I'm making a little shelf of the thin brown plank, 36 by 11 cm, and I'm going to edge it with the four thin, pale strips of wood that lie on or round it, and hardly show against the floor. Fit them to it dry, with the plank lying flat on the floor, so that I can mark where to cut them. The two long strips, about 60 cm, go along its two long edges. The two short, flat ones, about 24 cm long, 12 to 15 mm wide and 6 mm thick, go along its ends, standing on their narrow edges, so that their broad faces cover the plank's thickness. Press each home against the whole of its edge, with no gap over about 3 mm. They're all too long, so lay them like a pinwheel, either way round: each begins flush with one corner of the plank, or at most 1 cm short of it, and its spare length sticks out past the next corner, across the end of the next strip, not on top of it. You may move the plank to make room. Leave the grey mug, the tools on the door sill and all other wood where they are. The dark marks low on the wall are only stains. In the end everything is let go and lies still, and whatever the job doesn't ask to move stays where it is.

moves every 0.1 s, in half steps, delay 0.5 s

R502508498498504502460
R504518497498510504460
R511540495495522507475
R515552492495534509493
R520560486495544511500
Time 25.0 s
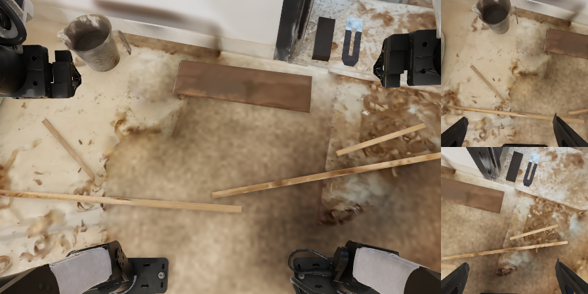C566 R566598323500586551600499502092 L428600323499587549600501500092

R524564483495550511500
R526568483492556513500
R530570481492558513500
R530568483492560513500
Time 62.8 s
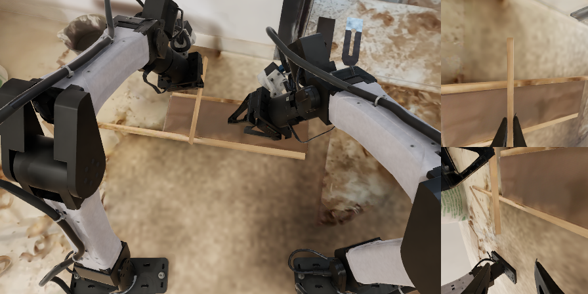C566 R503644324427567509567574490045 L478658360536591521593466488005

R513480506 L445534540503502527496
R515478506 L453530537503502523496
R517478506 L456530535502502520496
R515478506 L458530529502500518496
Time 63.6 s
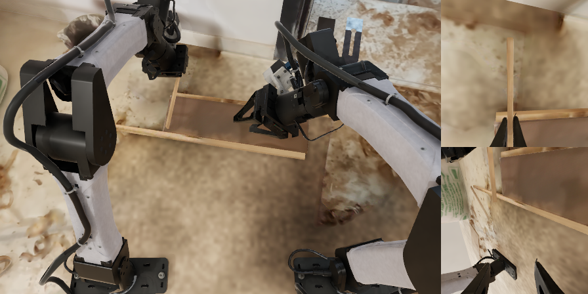C566 R506642324427568509567574489045 L465665372516596525598488486005

R513482506 L476522519501500510496
R513480506 L476524519501502510496
R513480506 L476522517501502510496
R509484507 L480518516501500506496
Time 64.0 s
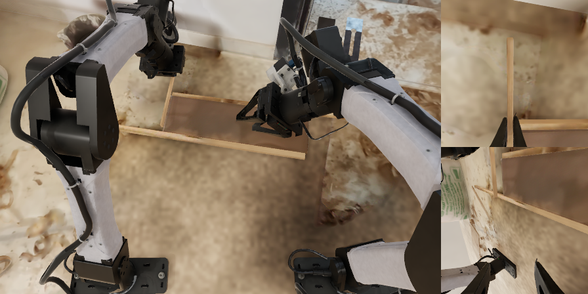C566 R507640324427567509567574490045 L462667374509596526599494486005

R507488505 L482514514
R505490505 L486514514
R505490505 L486514512
R505490505 L486514512
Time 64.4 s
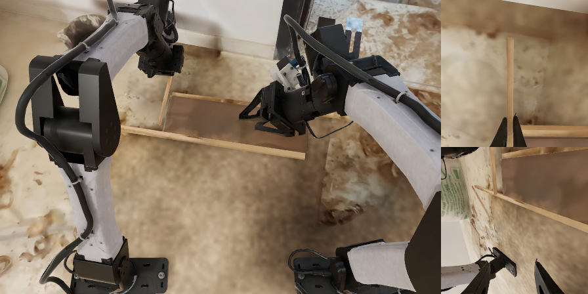C566 R508639324427567509567574490045 L460668375506596526599498485005

R505490505 L486514512
R503492504 L489512509
R502494502 L495506505
L500500504
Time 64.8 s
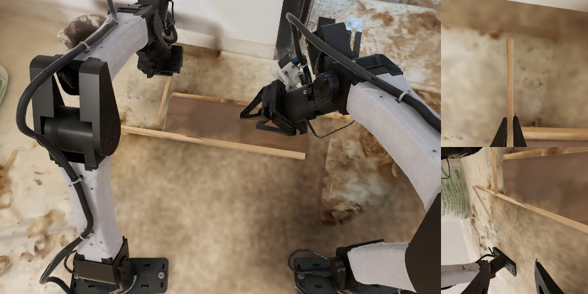C566 R508639324427567509567574491045 L460668375506596526599498485005

L502498504
hold
hold
hold
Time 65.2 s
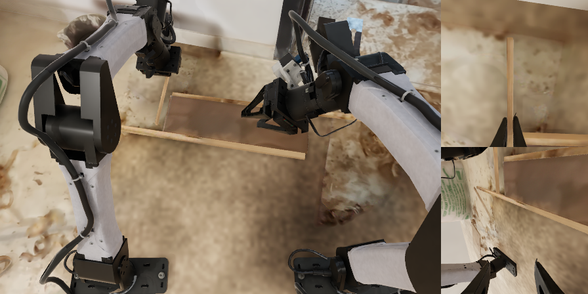C566 R509638324426567510566574491045 L458670376505597526599499486005

hold
hold
hold
L500506500
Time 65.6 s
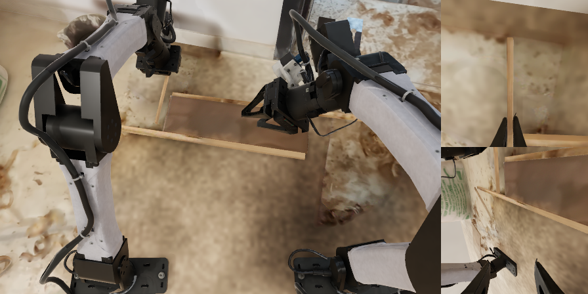C566 R509638324426567510566574491045 L458670377505596526599499486005

L500512500
L504522497
L505528491
L504528484
L509530477492500503496
L513530473492500503496
L515528474492500501496
L519528472492500501496
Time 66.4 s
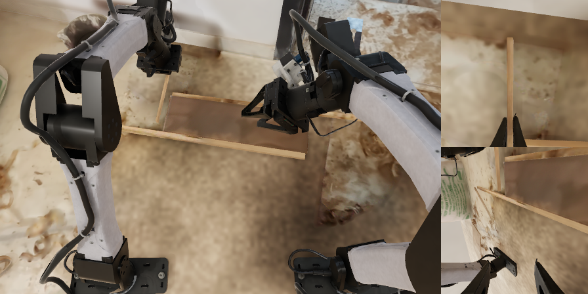C566 R509638324426567510566574491045 L458670379505595530599499486005

L525524473494500501496
L523522473494500501496
L517518474492500499496
L511514479494498499496
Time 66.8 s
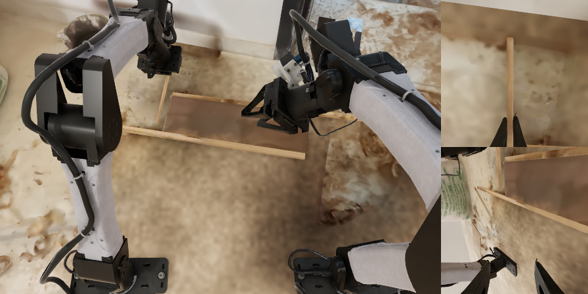C566 R509638324426567510566574491045 L458672379504596529599500486005

L508512481494498499496
L509512479494498499496
L508512481494498499496
L508510483
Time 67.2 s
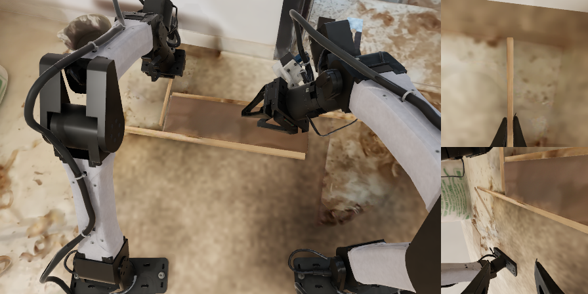C566 R509638324426567510566574491045 L460674378504596529599501485005

L507502491
L505500495
L502496498
L502496496
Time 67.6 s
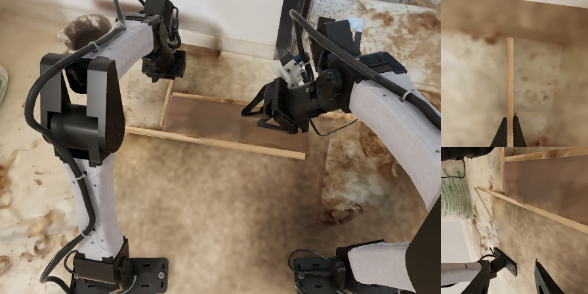C566 R509638324426567510566574491045 L460675376504596527599500485005

L502498498
L502496498
L502496498
L502496498
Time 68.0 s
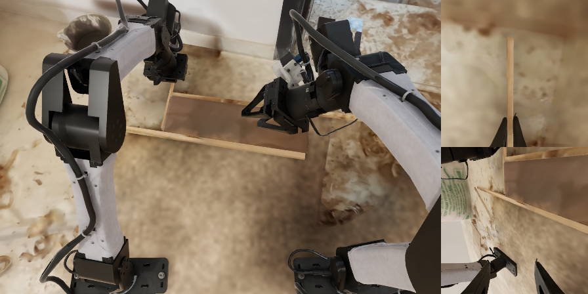C566 R509638324426567510566574491045 L461676375503597526599501486012

L502498498
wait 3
L500498498500500500540
L500496498500500500540
L500494502502500500527
L497490508
L497490508
L497490508
L497490508
L497490506
L497490506
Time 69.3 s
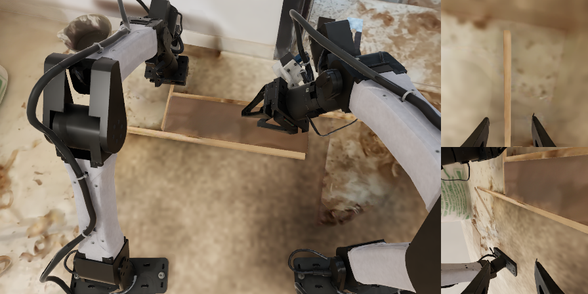C566 R509638324426567510566574491045 L461677374503597525599500486045

L499490506
L501482506
L501474506506502499500
L492456501508498497500
L485442494510494497500
L465452470504486497500
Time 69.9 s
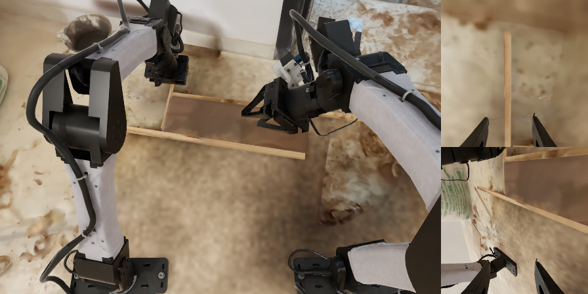C566 R509638324426567510566574491045 L461676375503597526599500486045

L446472449496476498500
L440492448492474497500
L436502444490472497500
L435506436488470497500
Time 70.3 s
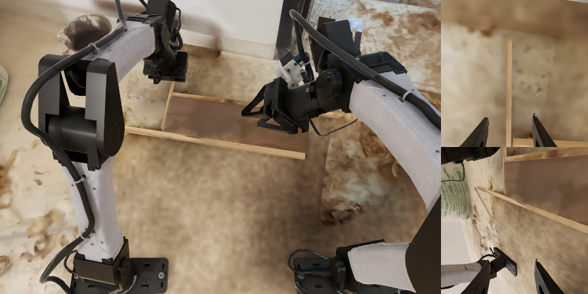C566 R509638324426567510566574491045 L461668375504595531599500487045

L432506429486468496500
L446506447490474497500
L446506449490474497500
L440508443488472497500
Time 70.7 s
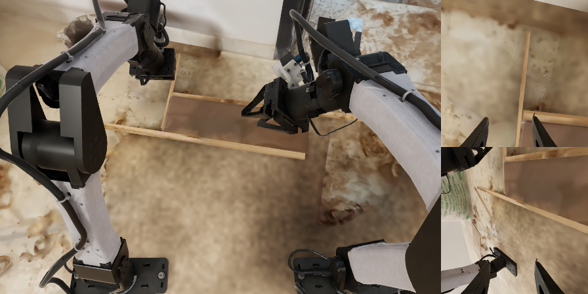C566 R509638324426567510566574491045 L453663367502595530600498498046

L429508433486468496500
L446508449490474497500
L445510455490474497500
L437514452489474495500
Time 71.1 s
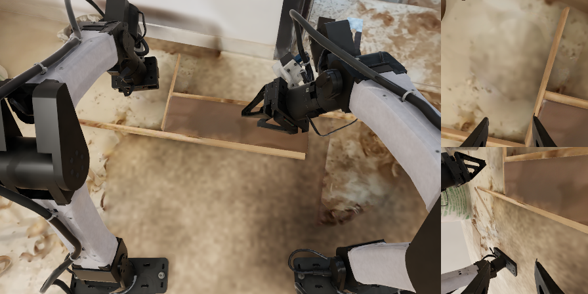C566 R509638324426567510566574491045 L444662359500596527599497511046

L422514446487468494500
L440512459489476495500
L444512463489478495500
L438514462489476495500
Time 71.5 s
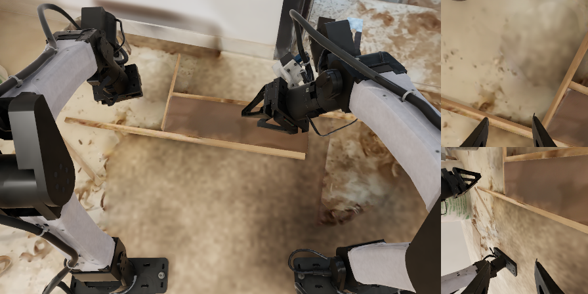C566 R509638324426567510566574491045 L436661352498597525597496522046

L422516458489470495500
L440514467491476495500
L442514465489478495500
L438516464489476493500
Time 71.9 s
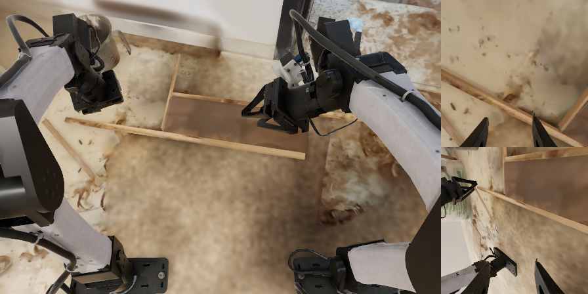C566 R509638324426567510566574491045 L424661346496598520593496537046

L424516463489472493500
L441516475491478495500
L450522482493482495500
L458530485491482495500
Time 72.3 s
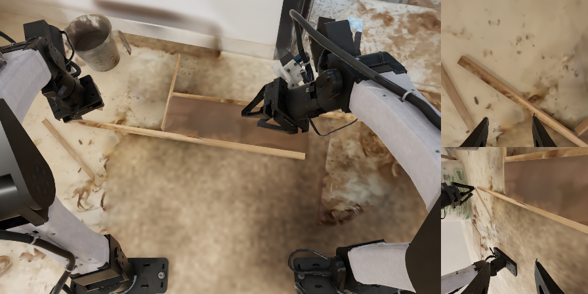C566 R509638324426567510566574491045 L413661341494599516587497549046

L456536481489482493500
L462538481489482493500
L467534486491486493500
L477530489491488495500
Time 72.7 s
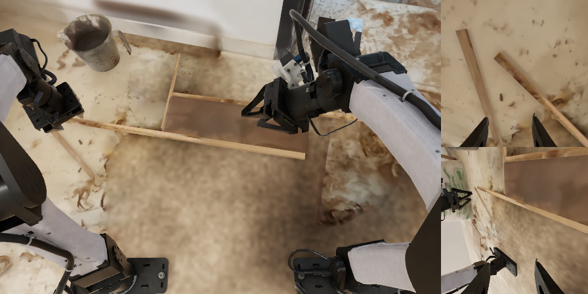C566 R509638324426567510566574491045 L404661337494599514581497558046

L481532492491490495500
L483532492491490495500
L481534492491490493500
L481534492493490495500
